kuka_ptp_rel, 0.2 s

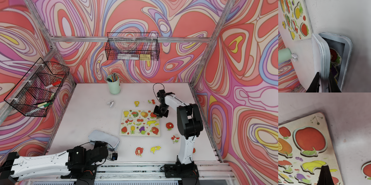R joints 13 113 80 -56 -11 32, 350 -197 41, -3 19 -98, -34 -92 -16, 0. L joints -75 42 19 -40 -34 44, 133 159 70, 62 -24 -74, -69 27 -67, 17. Camera -127 -48 895, 65 -1 -76, -1 -100 0

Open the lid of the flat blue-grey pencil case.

L: PTP_REL {A1 5.94, A2 3.15, A3 4.58, A4 -2.53, A5 5.90, A6 3.94}
L: GRIP(3.1)
